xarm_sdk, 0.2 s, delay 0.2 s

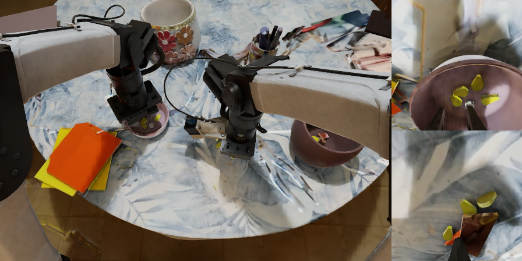R 288 -70 22, 1 -1 -100, 98 -18 1, 0. L 351 153 32, -3 0 -100, 56 -83 -2, 25. Camera 54 6 556, 46 3 -89, 3 -100 -1
right.set_servo_cartesian([288.2, -69.7, 21.8, 179.4, 0.4, 79.5])
right.set_gripper_position(0)
left.set_servo_cartesian([350.6, 152.6, 31.7, -179.0, 1.1, 33.8])
left.set_gripper_position(234)

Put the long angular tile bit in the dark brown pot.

right.set_servo_cartesian([288.2, -69.8, 21.7, 179.5, 0.4, 79.5])
right.set_gripper_position(1)
left.set_servo_cartesian([353.2, 152.4, 38.1, -179.9, 0.5, 33.9])
